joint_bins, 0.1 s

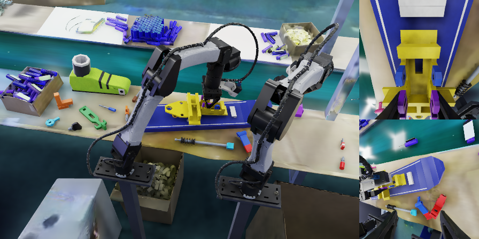R joints -29 81 72 -71 -35 -19, 281 -268 189, 41 43 -81, -2 -88 -47, 64. L joints -40 125 111 -81 -3 36, 314 -34 90, -3 9 -100, -97 -24 1, 49. Camera -579 -89 970, 66 12 -74, 19 -98 0

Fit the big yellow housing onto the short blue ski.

128 128 128 128 128 128 174 128 127 126 131 129 127 16
